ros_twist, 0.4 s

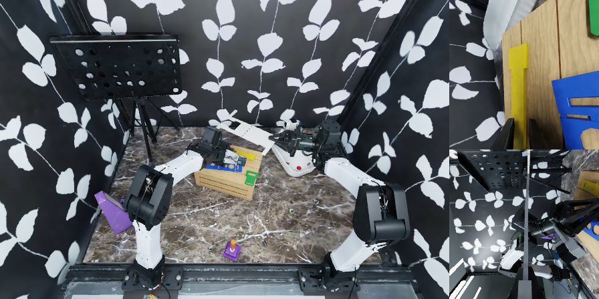R 397 -110 298, 18 98 -1, -3 0 -100, 4. L 452 23 138, 49 -61 -62, -64 23 -73, 15. Camera -120 63 871, 63 0 -78, 1 -100 1

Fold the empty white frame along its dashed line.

right_twist: {linear: {x: -0.005, y: 0.001, z: 0.004}, angular: {x: 0.01, y: -0.01, z: 0.03}}
right_gripper: {position: 0.000}
left_twist: {linear: {x: -0.092, y: 0.049, z: 0.154}, angular: {x: -0.51, y: -0.27, z: 0.34}}
left_gripper: {position: 0.023}
